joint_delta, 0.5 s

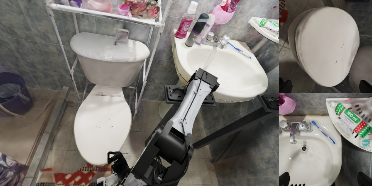R joints 15 77 99 -84 8 14, 276 -181 314, 47 -1 -88, -2 -100 0, 95. L joints 145 181 100 -22 45 22, -210 520 -300, 53 49 -69, 56 41 72, 94. Camera -314 519 449, 56 -14 -81, -1 -99 17

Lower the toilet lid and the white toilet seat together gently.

L507499494501473514501
